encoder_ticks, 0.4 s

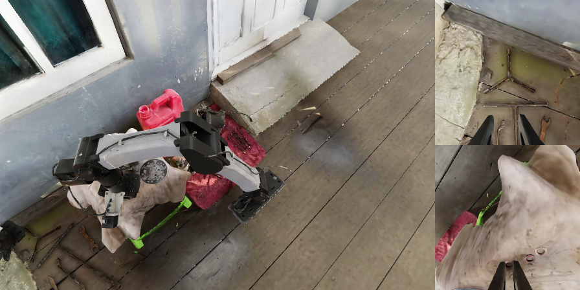R joints 53 122 110 -80 1 -82, 244 25 321, -2 -2 -100, 70 71 -3, 10. L joints 11 120 66 -7 -4 -8, 449 408 181, 45 17 -88, 35 -94 -1, 29. Camera -120 -17 1014, 39 -34 -85, -66 -75 -1
2647,3433,3304,1143,2055,1110,10,2175,3418,2804,1969,2000,1955,29

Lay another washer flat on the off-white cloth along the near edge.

2639,3431,3306,1146,2058,1108,4,2175,3418,2804,1969,2000,1955,30
